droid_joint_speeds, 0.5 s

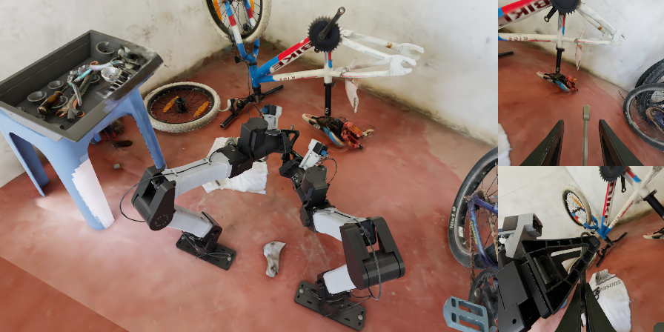R joints 42 71 28 51 -1 40, 291 56 270, 73 67 13, 58 -51 -63, 7. L joints -23 58 44 4 -2 -27, 343 67 295, 92 -36 -17, -25 -86 44, 45. Camera -431 -162 983, 62 30 -72, 43 -90 -1

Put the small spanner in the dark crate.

[0.00, 0.00, 0.00, 0.00, -0.01, 0.00, 1.00, 0.00, 0.00, 0.00, 0.00, 0.00, 0.00, 1.00]
